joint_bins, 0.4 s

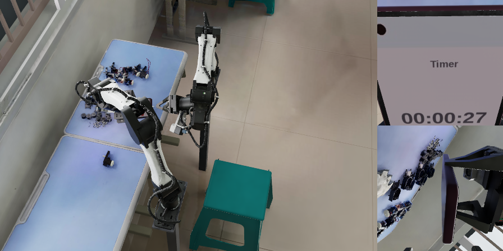R joints 97 104 75 -77 65 -17, 114 -4 318, 91 1 -40, 33 56 76, 46. L joints -37 109 89 -67 38 -46, 231 7 280, -34 -52 -78, 23 -86 46, 78. Camera -240 968 1605, 15 -57 -81, -97 -25 0

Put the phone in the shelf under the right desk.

113 119 112 169 128 90 124 128 128 128 127 128 129 102
